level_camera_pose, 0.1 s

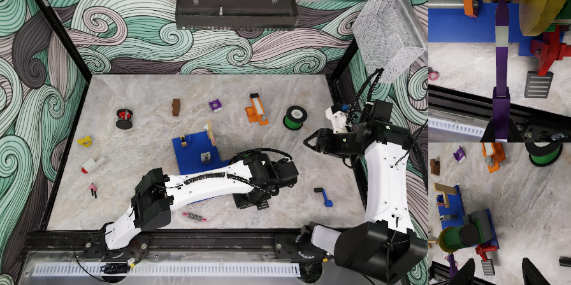R 307 669 360, -41 81 42, 89 45 0, 50. L 107 768 215, -2 100 3, 96 1 27, 14. Camera 890, 1 88 48, 100 -1 0
R577667340459581542589545500050 L527692304498600503596501527014

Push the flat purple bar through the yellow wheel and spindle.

R577667340459581542589545500049 L527692304498600503596501528000
